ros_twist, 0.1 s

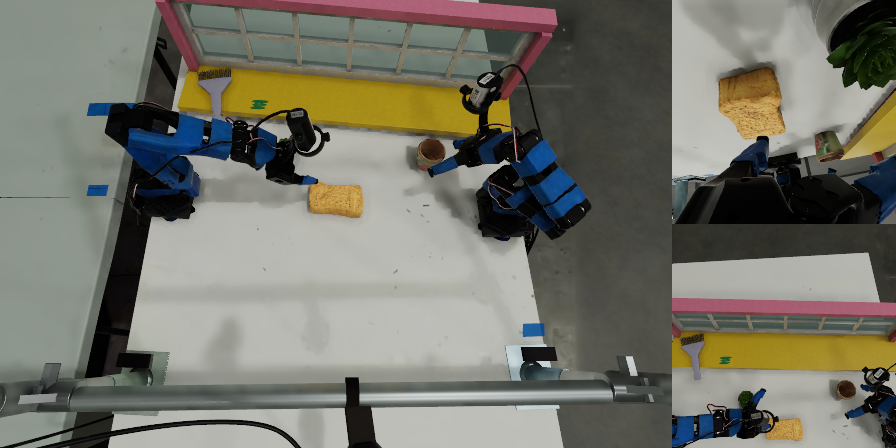R 101 -224 78, 44 38 -81, 65 -76 0, 91. L 32 49 84, 6 -70 -71, 98 -9 17, 86. Camera -279 -3 668, 33 0 -94, 6 -100 2

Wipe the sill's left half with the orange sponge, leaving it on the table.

right_twist: {linear: {x: 0.000, y: 0.000, z: 0.000}, angular: {x: 0.00, y: 0.00, z: 0.00}}
right_gripper: {position: 0.091}
left_twist: {linear: {x: -0.106, y: -0.033, z: -0.045}, angular: {x: -0.31, y: 0.75, z: 0.24}}
left_gripper: {position: 0.092}
